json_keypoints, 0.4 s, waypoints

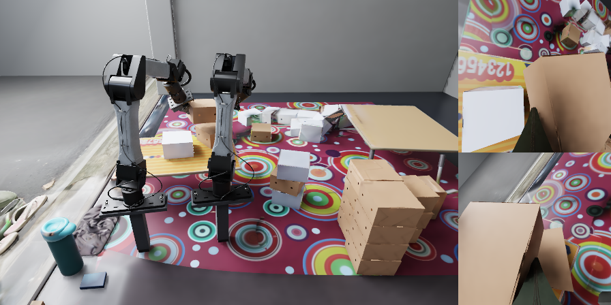R 428 -191 350, 53 54 -65, 43 -83 -34, 0. L 402 -55 367, 43 -32 -84, 2 -93 36, 0. Camera -765 -50 822, 86 -14 -50, -16 -99 0
{"right": {"points": [364.0, -256.4, 427.6, 423.6, -182.9, 353.1, 432.2, -199.6, 346.3]}, "left": {"points": [349.6, -16.6, 467.9, 401.9, -64.3, 370.5, 401.5, -45.7, 363.2]}}

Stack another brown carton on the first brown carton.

{"right": {"points": [397.2, -295.7, 407.6, 443.8, -203.4, 345.8, 456.7, -216.9, 338.5]}, "left": {"points": [346.3, -95.3, 446.6, 404.3, -142.1, 352.0, 401.6, -124.1, 343.6]}}
